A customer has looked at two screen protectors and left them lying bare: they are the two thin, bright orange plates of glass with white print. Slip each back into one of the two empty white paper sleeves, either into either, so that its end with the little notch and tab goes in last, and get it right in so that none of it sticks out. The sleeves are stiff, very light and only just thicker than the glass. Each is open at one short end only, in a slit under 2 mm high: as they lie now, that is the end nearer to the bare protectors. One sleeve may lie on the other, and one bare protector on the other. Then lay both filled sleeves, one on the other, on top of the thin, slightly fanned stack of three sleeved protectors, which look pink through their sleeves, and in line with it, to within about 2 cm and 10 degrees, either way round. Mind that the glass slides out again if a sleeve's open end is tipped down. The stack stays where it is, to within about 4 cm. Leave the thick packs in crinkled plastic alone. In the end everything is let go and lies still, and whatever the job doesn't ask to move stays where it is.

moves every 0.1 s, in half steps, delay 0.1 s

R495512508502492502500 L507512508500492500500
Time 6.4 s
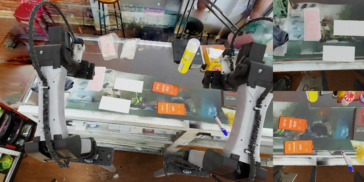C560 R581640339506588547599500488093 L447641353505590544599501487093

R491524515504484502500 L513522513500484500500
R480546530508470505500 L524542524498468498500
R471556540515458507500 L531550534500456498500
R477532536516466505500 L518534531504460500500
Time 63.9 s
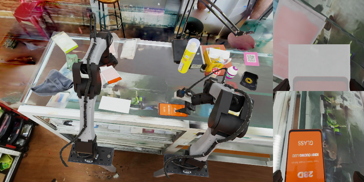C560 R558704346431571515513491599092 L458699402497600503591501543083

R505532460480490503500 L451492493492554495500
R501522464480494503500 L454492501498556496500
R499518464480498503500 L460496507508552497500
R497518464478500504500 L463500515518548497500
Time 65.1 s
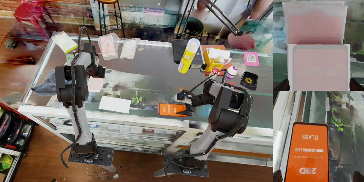C560 R560707344432572512506490599092 L444709393502598519600498495083

R498516466476502506500 L497462564544508499500
R498516466476502506500 L498464552538506499500
R498516466478502506500 L495466546534504500500
R498518466476502506500 L495464542530504500500
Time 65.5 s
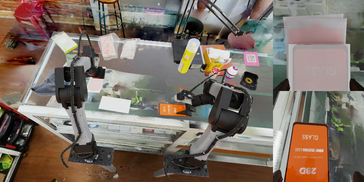C560 R560707345432572512506490599092 L443712397504595531600499491083

R498518466476502506500 L497464538528504498500
R498518466476502506500 L496466534524504498500
R498518466476502506500 L496464532522502498500
R498518466476502506500 L496464530520502499500
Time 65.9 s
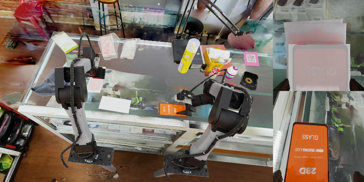C560 R560707344431572511507491599092 L443713398504593535600499491083

R496514468480502503500 L496462528520502499500
R496506476486500503500 L496462528520502499500
R497502484492500503500 L496462528520502499500
R497502486494500502500 L496462528518502499500
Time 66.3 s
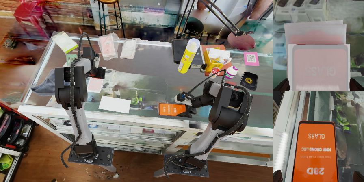C560 R560709342431572507507497600092 L443713399504593536600499491083

R497502488 L496462526518502499500
R497502490 L496462526518502499500
R495502490 L496462526518502499500
R495502490 L496462526518502499500
R495502490 L496462526518502499500
R495502490 L496464524516502499500
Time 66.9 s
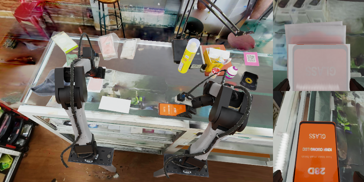C560 R560709341430571507507498600092 L443713399504593537600499490083

R495502490 L497472520514502499500
R497502490 L499486512508502499500
R497502490 L501496508
R497502492 L500498504
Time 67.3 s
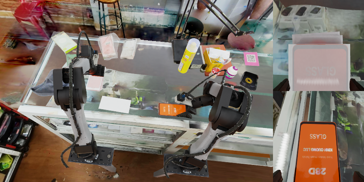C560 R560709341430571506507499600092 L443708401505590543599499490083

R498504494 L500498504
R498504494 L500498504
R498504494
R498504494 L500498504
R498504494
R498502494
R500502496
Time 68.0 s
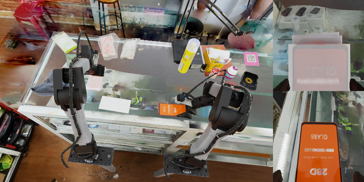C560 R559709341430571506507499600092 L443708402505590543599499490083

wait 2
L499508508
L497516516500500502500
L497528520
L498542524500498504500
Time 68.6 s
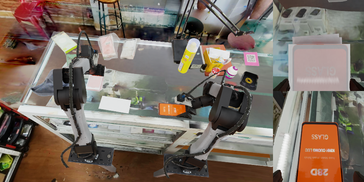C560 R559709340430571505507499600092 L443708402505590544599500489083

L497546520
L497544514
L497532510
L498526506
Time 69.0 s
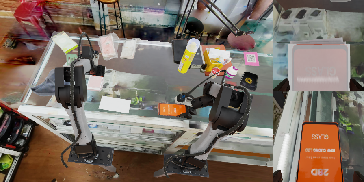C560 R559709340430571505507500600092 L443712404505589545599500489083

L498526502496498502514
L498528498494498502510
L498528496494498502507
L500528496492498503500
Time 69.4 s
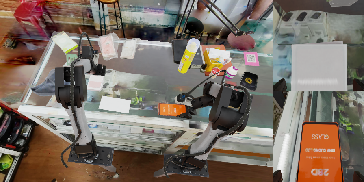C560 R559709340430571505507500600092 L443711406505588547599500489092

L500530496492498503500
L500530496492498503500
L498518496492498503500
L498508496492498503500
L499482492492496503500
L501458490492494503500
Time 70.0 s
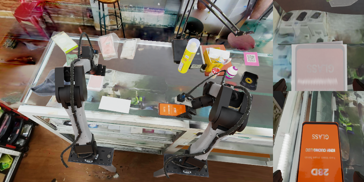C560 R559709340430571505507500600092 L443711405505589546599500489092

L508452475494480502500
L513448461496468500500
L520462444496454500500
L523488428492446499500
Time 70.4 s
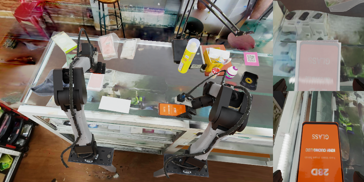C560 R559709340430571505507500600092 L444703403502588547600500496092

L520508420488440497500
L514514421488436497500
L511510425492434499500
L511506425494434500500
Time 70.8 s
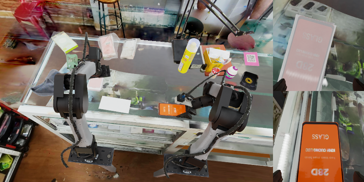C560 R559709340430571505507500600092 L449702394495590543599498516092

L511504425494432500500
L509504423494432500500
L506506421492432501500
L506508417492432503500
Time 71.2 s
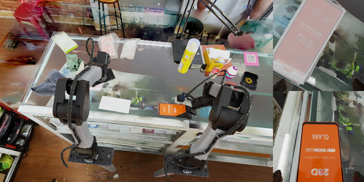C560 R559709340430571505507500600092 L454702384485591539589495545092

L506508415490432503500
L504508412490432505500
L504508410490432505500
L501506408490432507500
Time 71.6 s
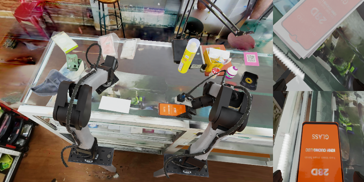C560 R559709340430571505507500600092 L458702374478592532573494568092

L501506408490432507500
L498506412491434509500
L489504427491448509500
L485510435491452511500
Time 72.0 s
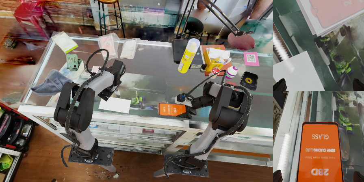C560 R559709340430571505507500600092 L462702365474594524552493585092

L486516441491456511500
L488518443491458513500
L486518449489468513500
L481522455487472513500
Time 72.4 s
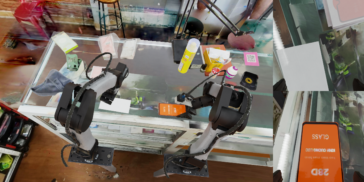C560 R559709340430571505507500600092 L463703360472594519536492593092

L477528460487476515500
L479532461485478515500
L481534459485480513500
L481532461485482513500
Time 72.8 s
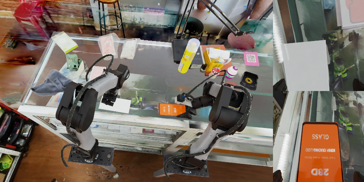C560 R559709340430571505507500600092 L463704358471594515524492597092

L481526463485486513500
L484524467485490513500
L486522469485492513500
L486518469485494513500
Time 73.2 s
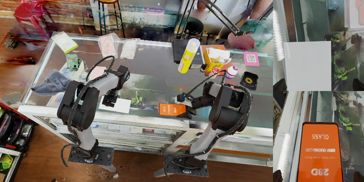C560 R559709340430571505507500600092 L463706357470594513519492598092

L484516471487496513500
L484514471487496513500
L484514471487498513500
L484514471485498513500
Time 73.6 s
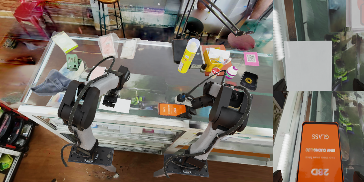C560 R559709340430571505507500600092 L463707356469594513518492598092

L482514471485498513500
L482514471487498513500
L482514471487498513500
L482514471485498513500
L484514473487498513500
L484514473487498513500
L484514473487498513500
L484514473487498513500
L484514473487498513500
L482512475487498511500
L483506481491498511500
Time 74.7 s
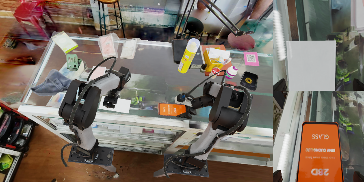C560 R559709340430571505507500600092 L463708355468594510518496598092

L487500489494500506500
L489498493496500506500
L492500495
L492500495
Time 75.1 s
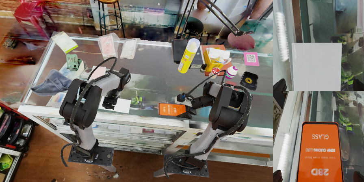C560 R559709340430571505507500600092 L462709354466594508517498598092

L494500496
L494500496
L494500494
L494498496
L494498496
R500504502 L496504496
R502508504500502504500 L498508496
R504518506500502506500 L500518498
R509524509503502508500 L502526498
R507526514507502508500 L502530502
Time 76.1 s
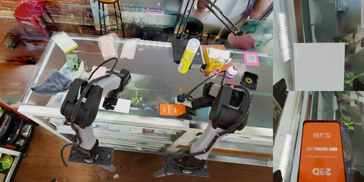C560 R560711339429570504508503600092 L462710353465594506517500598092

R503524518510500505500 L502532504
R499520518512500505500 L500530506
R497520516510500503500 L500528506
R501520512508500501500 L500520506
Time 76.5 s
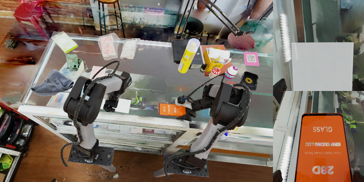C560 R561715339428569503508503600092 L462715352464593505517502598092

R507524508506500498500 L500516502502498500500
R512528501503498492500 L502516494498498498500
R518534497501498486500 L503518490496498496500
R518534497499496484495 L503518488494498496495
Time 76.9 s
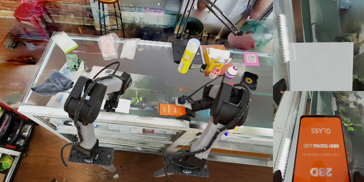C560 R560716340426567506508500600092 L463716352464593506518501598092

R518534497499496484495 L503518488494498496495
R518534497499496484491 L503518488494498496487
R518534497499496484494 L503518488494498496490
R518534497499496484500 L503518488494498496494
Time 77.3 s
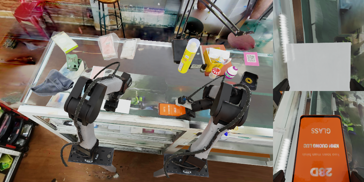C560 R560716340426567506508500600086 L462716352464593506517501598084

R518534497499496484500 L503518490494498496495
R518534497499496484500 L503518490494498496495
R518534497499496484500 L503518490494498496505
R518534497499496484493 L503518490494498496500
R518534497499496484493 L503516490494498496500
R518534497499496484491 L504502496498498496500
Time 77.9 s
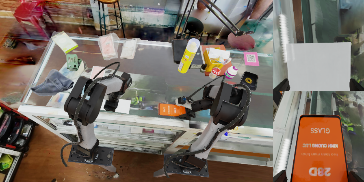C560 R560716340426566506508500600079 L462716352464593506517501598083

R518534497499496484494 L502486502500500498500
R518534497499496484500 L503458510502502500500
R518534497499496484500 L505430520502504500500
R518534497499496484500 L506432522
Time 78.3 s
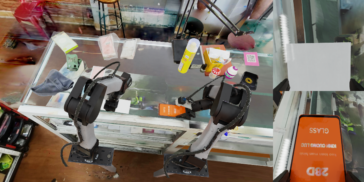C560 R560716340425566506509500600073 L462715352464593505517501598083

R516530499499496484500 L513446541504514500500
R516528499499498486500 L516468551500522502500
R510502503501500492500 L521482569500530504500
R505476508504500496500 L524492581498534504500
